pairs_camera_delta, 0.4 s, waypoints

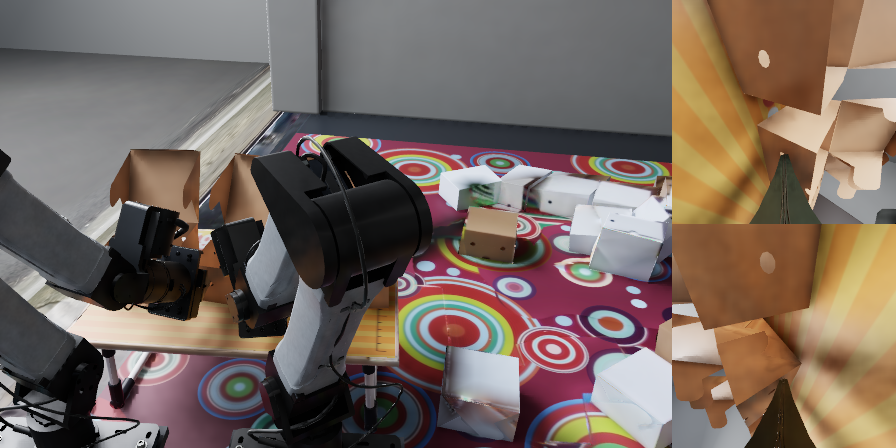R -109 116 877, -5 12 99, 6 99 -11, 0. L -209 91 894, 26 10 96, 17 -98 6, 0. Camera 579, 0 -86 -50

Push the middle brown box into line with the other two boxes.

R: position x=-2 y=-14 z=+8 rotation rx=+1.2 ry=-0.3 rz=+0.4 | L: position x=+0 y=+4 z=+5 rotation rx=-0.6 ry=+0.5 rz=+0.8
